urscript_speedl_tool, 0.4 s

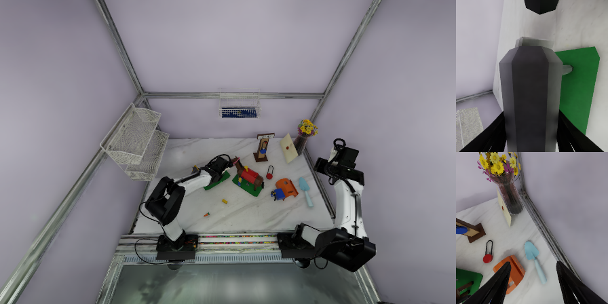R 500 628 423, 30 71 63, 90 0 -43, 66. L -81 788 506, -14 72 68, 41 66 -62, 62. Camera 892, 1 77 63, 100 -1 0

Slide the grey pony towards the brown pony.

speedl(in_tool([0.000, 0.000, 0.000, 0.00, 0.00, 0.00]), a=5) # right
rq_move(75) # right
speedl(in_tool([-0.021, 0.047, -0.038, 0.05, -0.24, -0.20]), a=5) # left
rq_move(199) # left
